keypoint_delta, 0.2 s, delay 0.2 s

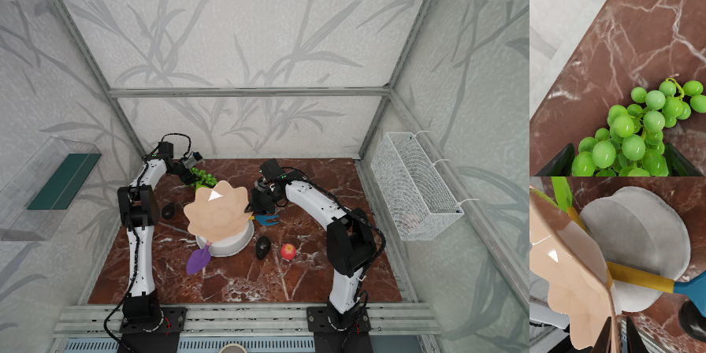R -63 722 444, -67 74 -2, 74 67 -4, 13. L -336 837 730, 48 75 45, 51 17 -84, 79. Camera 886, 0 76 64, 100 0 0

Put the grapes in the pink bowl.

R499500500484485501517515499 L500500500491497515509503485
